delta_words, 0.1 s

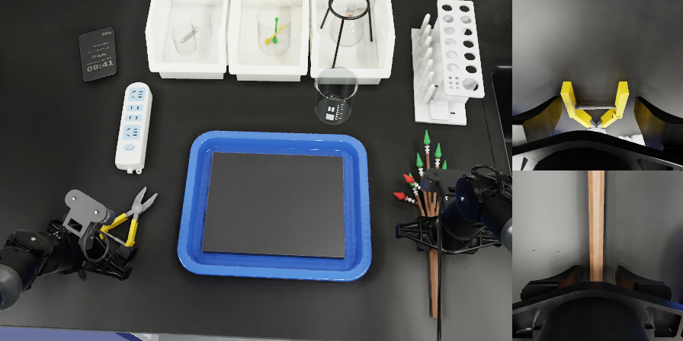R 277 829 268, -1 100 1, -99 -1 11, 43. L -294 834 285, 28 85 46, -86 0 51, 86. Camera 850, -3 89 45, 100 4 0

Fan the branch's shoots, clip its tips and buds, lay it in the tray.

R right 0 tipaway 0 close 2 L down 1 tipaway 0
